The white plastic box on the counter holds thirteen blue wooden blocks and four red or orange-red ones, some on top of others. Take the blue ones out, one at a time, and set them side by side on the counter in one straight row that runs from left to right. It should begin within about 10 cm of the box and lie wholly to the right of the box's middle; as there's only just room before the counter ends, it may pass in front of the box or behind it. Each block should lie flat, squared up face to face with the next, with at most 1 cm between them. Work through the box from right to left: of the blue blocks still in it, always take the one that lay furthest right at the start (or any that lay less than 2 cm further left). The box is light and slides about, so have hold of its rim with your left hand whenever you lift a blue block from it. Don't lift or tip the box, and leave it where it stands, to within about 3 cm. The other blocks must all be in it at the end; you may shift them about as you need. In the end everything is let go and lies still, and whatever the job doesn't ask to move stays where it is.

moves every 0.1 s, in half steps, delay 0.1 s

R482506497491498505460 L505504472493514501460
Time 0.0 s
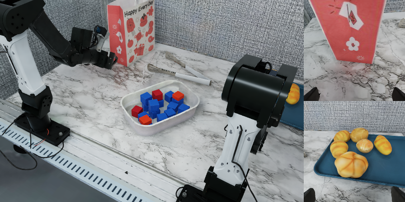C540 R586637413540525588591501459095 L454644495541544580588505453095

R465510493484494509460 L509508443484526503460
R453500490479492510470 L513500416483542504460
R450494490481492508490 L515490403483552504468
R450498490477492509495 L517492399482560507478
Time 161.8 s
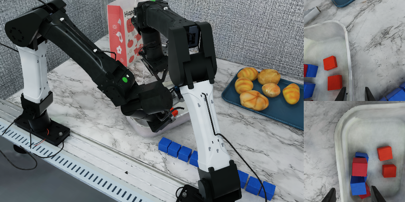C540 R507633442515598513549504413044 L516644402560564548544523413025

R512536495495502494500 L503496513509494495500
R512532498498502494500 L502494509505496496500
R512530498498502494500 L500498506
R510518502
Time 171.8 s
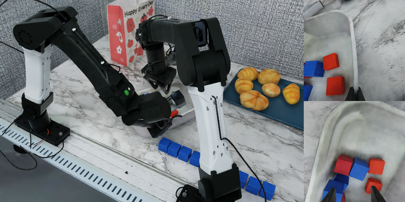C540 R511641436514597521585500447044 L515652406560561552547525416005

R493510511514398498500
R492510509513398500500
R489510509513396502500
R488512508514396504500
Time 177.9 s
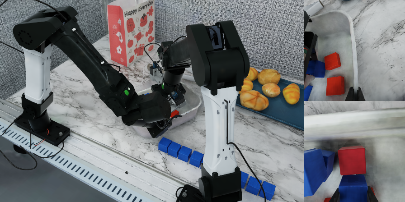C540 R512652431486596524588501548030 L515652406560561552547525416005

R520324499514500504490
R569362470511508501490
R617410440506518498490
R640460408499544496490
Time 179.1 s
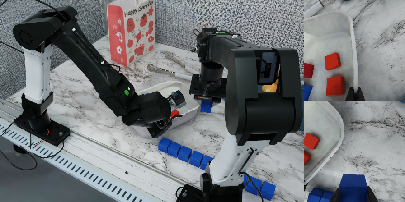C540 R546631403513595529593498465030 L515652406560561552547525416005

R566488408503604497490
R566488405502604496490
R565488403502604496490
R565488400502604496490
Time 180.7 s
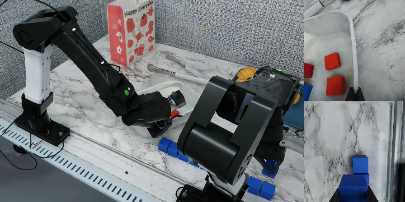C540 R579642353527595484449500414030 L515652406560561552547525415005

R505520493498494494490
R505506493498496494490
R505498493496496495490
R505492493496496495490
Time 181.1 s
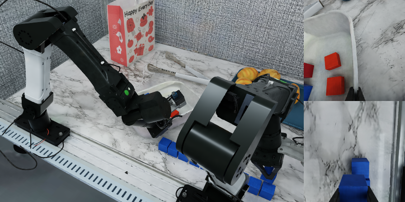C540 R579645353528595484450500413030 L515652406560561552547525415005

R504492492495496497490
R502492490495496497490
R502492490495496497490
R502494490495498497490
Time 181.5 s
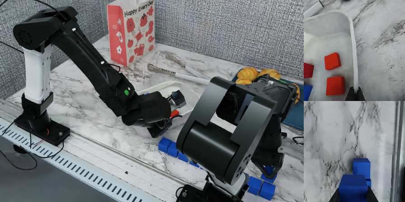C540 R580645353528595484451501413030 L515652406560561552547525415005

R501494492
R500494494
R499496496
hold
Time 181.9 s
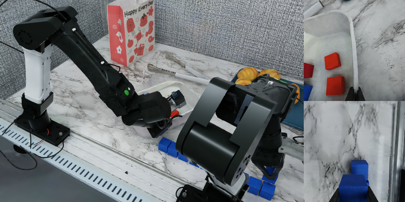C540 R580644352529594483451499413030 L515652406560561552547525415005

hold
hold
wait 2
R527500495505500496490
R552502487508500494490
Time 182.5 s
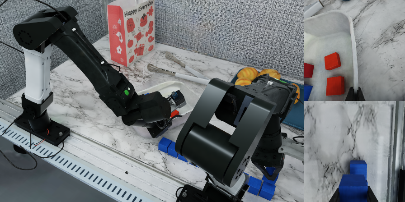C540 R580644352530594482452499412030 L515652406560561552547525415005

R566522470506500495490
R566544463503494497490
R536566480501488502490
R511574504503486503490
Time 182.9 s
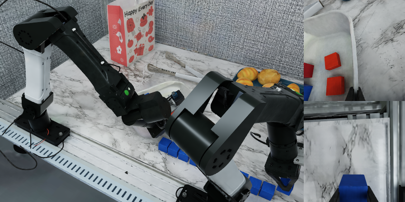C540 R588649343529593479446498416030 L515652406560561552547525415005

R501562520506486500490
R502548521507492499490
R506534519509496498490
R504528515507498499490
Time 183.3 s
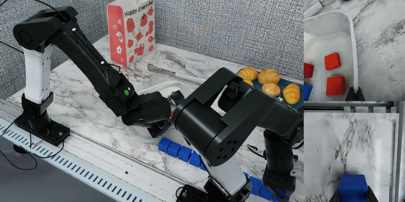C540 R587656344529593480451497413030 L515652406560561552547525415005

R502520512506500500490
R501516510507500502490
R498512510507500502490
R496512508507500502490
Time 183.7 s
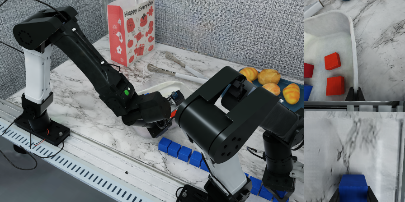C540 R588658344530593481451498413030 L515652406560561552547525415005

R496512508
R495512507
R497510505
R498506504
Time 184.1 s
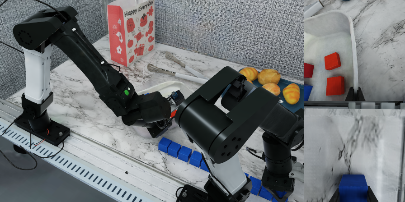C540 R588658345530594482452499412030 L515652406560561552547525415005

R498506504
R498506504
R498506504
R498506504
R500506503
R498504501
R498504501
R498504501
R498506501
R498504501
R498504501501500502515
R498504501501500502515
R498504501500500500512
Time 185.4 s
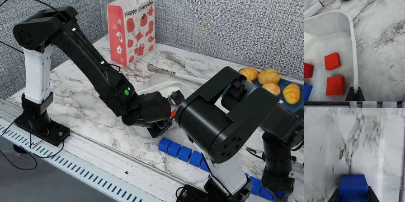C540 R587660346529594484452500412044 L515652406560561552547525415005

R503496497
R505494496
R503494495
R494474490494500502500
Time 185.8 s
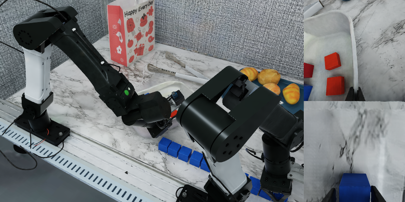C540 R587660346529595485452500412044 L515652406560561552547525415005

R483454483491500508500
R488416489493500504500
R495392497
R481398524496494498500
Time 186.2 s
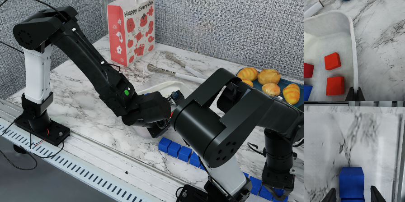C540 R587650346528595484452500412044 L515652406560561552547525415005

R461418546496488501500
R438452563497484505500
R434470564495488507500
R432480571497490505500
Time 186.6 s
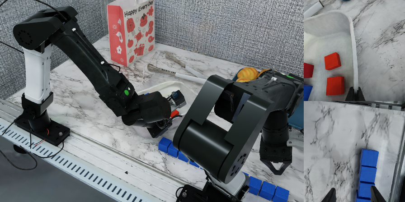C540 R581640358531595490466501406044 L515652406560561552547525415005

R434480580497488503500
R430476596498484501500
R427474609501480502500
R422474618501474502500
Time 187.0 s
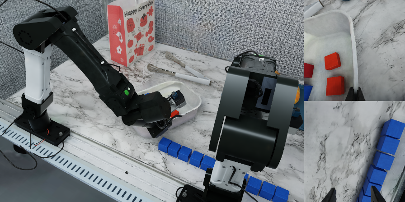C540 R568638376529595494483499401044 L515652406560561552547525415005

R419476621503470503500
R415478622501464504500
R413480623498462507500
R412482625498458507500
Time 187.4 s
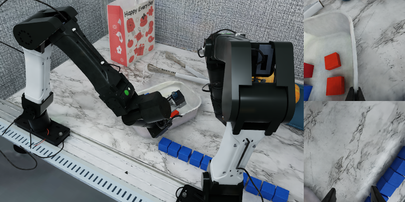C540 R554635398529596502505501400044 L515652406560561552547525415005

R410486623496456508500
R409490619494452508500
R410494616491450505500
R402498604490450506500
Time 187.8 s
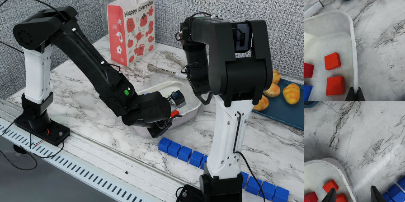C540 R540633420524597510528503404044 L515652406560561552547525415005

R393500593488452505500
R378502564488454505500
R367502544490456503500
R368504512488462502500
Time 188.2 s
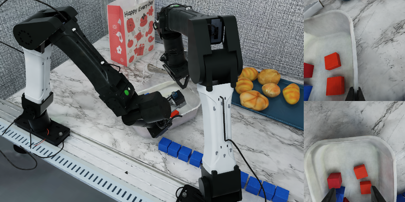C540 R520633436519597515550503414044 L515652406560561552547525415005

R377502497490468501500
R403504491490478501500
R424504491493486501500
R458520491494494500500
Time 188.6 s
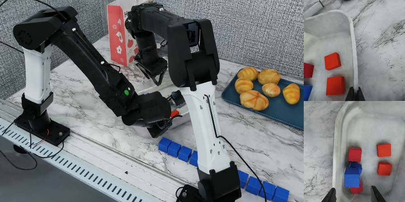C540 R501632438515597517564504423044 L515652406560561552547525415005

R487536488493500498500
R501542489493504498500
R504542489493504498500
R499526496
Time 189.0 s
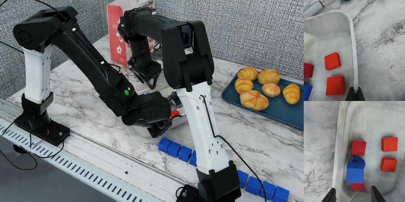C540 R499637436516598514565501424044 L515652406560561552547525415005

R499516498
R499510498
R500510497
R500510494
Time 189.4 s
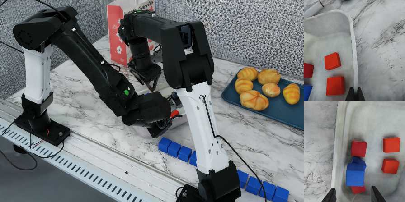C540 R499638436516598515565501424044 L515652406560561552547525415005

R500508494
R500508494
R500506494
R502506496
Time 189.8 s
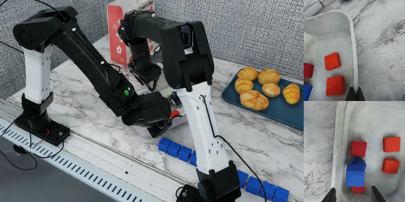C540 R499638436516598515564502423044 L515652406560561552547525415005

R502506496
R500506497
R500506497
R500504497
hold
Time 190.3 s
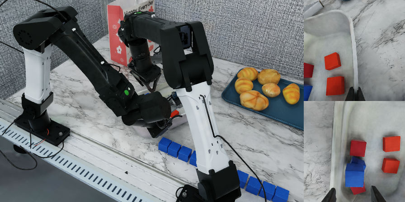C540 R499639436516598514564500423044 L515652406560561552547525415005

hold
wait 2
R497516503
R495534504504500502500
R497550503
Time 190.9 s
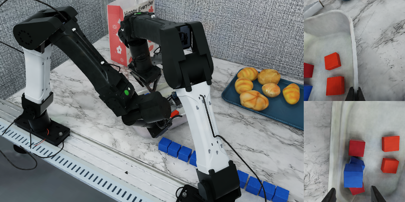C540 R499641435517598512563499423044 L515652406560561552547525415005

R497552505504500502500
R492536515507500505500
R493532514507500505500
R498538501
